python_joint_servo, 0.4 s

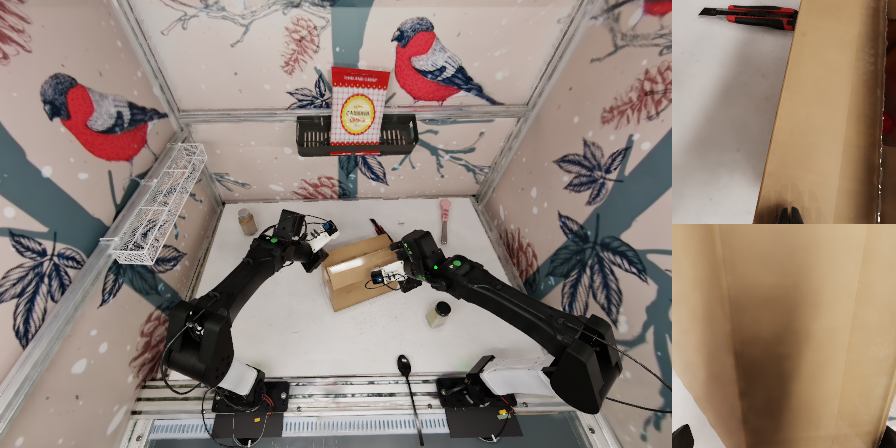R joints 36 76 58 -31 10 -78, 314 -112 176, 62 25 -74, 70 24 67, 92. L joints -20 87 68 -35 24 32, 343 103 176, 36 -58 -74, -86 -51 -2, 0. Camera -118 70 874, 64 0 -77, -2 -100 -1
right.servo_j([0.634, 1.331, 1.021, -0.538, 0.175, -1.355])
right.gripper.move(0.092)
left.servo_j([-0.357, 1.513, 1.188, -0.609, 0.428, 0.552])
left.gripper.move(0.000)

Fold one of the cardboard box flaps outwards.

right.servo_j([0.557, 1.504, 1.350, -0.892, -0.027, -1.347])
left.servo_j([-0.357, 1.526, 1.192, -0.640, 0.434, 0.559])
